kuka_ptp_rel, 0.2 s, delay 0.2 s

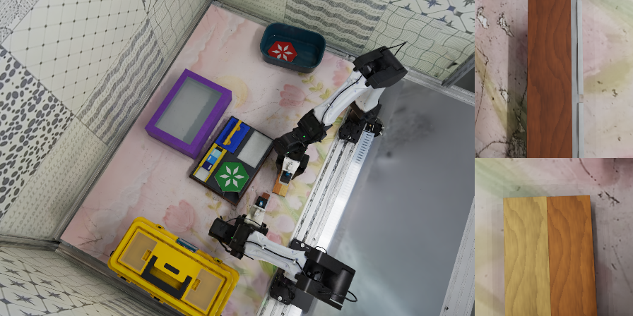R joints 56 96 43 -12 -16 -34, 148 10 17, -3 49 -87, 100 7 1, 47. L joints -1 74 33 -49 28 88, 173 219 47, -2 -50 -87, -100 -2 3, 30. Camera 158 376 1189, 14 -28 -95, -89 -45 0

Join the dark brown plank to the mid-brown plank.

R: GRIP(1.8)
L: PTP_REL {A1 -1.53, A2 3.39, A3 1.85, A4 0.87, A5 -0.66, A6 1.87}
L: GRIP(0.0)
